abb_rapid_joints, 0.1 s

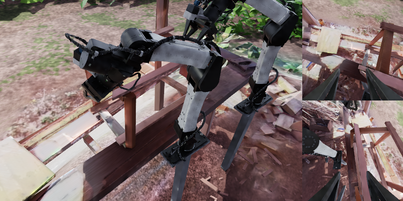R joints 54 94 121 -75 -25 -26, 164 117 395, 2 75 -66, 100 -1 2, 59. L joints 73 83 104 -78 31 39, 172 507 352, 63 30 -71, 43 -90 0, 60. Camera -363 667 814, 59 -42 -69, -58 -82 0
T_ROB_R: MoveAbsJ [53.6,93.6,121.5,-75.1,-25.4,-26.1], vmax, fine, tool0;
T_ROB_R: g_MoveTo 59.3;
T_ROB_L: MoveAbsJ [73.5,83.0,104.2,-78.2,31.4,38.7], vmax, fine, tool0;
T_ROB_L: g_MoveTo 59.9;

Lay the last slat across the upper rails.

T_ROB_R: MoveAbsJ [55.8,93.1,122.9,-75.6,-20.5,-19.7], vmax, fine, tool0;
T_ROB_R: g_MoveTo 59.7;
T_ROB_L: g_MoveTo 59.7;
